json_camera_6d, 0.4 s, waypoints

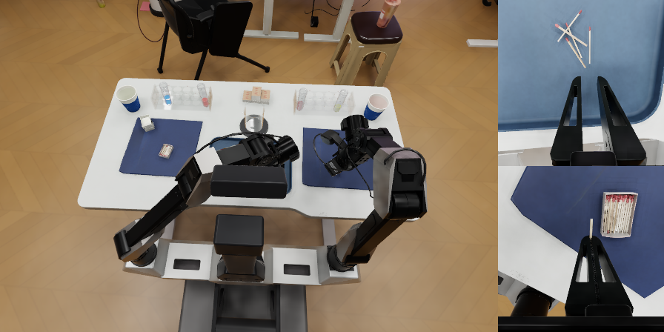R 281 7 945, -14 29 95, 82 -50 27, 1. L 55 12 954, 8 7 99, 99 8 -8, 14. Camera 909, 1 -47 -88
{"right": {"position": [0.281, 0.007, 0.945], "rotation": [-0.549, -0.819, 0.169, 0.825, -0.497, 0.269], "gripper": 0.001}, "left": {"position": [0.055, 0.012, 0.954], "rotation": [0.086, -0.994, 0.062, 0.993, 0.081, -0.081], "gripper": 0.014}}

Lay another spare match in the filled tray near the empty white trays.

{"right": {"position": [0.282, 0.007, 0.945], "rotation": [-0.547, -0.820, 0.170, 0.826, -0.496, 0.268], "gripper": 0.000}, "left": {"position": [0.063, 0.013, 0.953], "rotation": [0.086, -0.994, 0.060, 0.993, 0.081, -0.085], "gripper": 0.015}}
